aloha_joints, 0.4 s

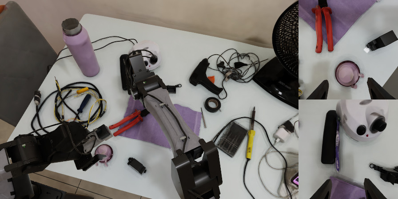R joints 41 136 123 -39 11 10, 483 64 112, 58 25 -78, 43 -90 3, 53. L joints -44 60 37 -33 1 1, 198 124 94, 39 -38 -84, -70 -71 0, 66. Camera 83 -87 772, 45 13 -89, 28 -96 0
[-0.767, 1.045, 0.639, -0.570, 0.022, 0.015, 0.71, 0.712, 2.365, 2.154, -0.684, 0.200, 0.181, 0.58]

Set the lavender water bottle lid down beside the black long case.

[-0.776, 1.016, 0.578, -0.505, 0.007, -0.018, 0.72, 0.767, 2.470, 2.146, -0.569, 0.240, 0.196, 0.58]
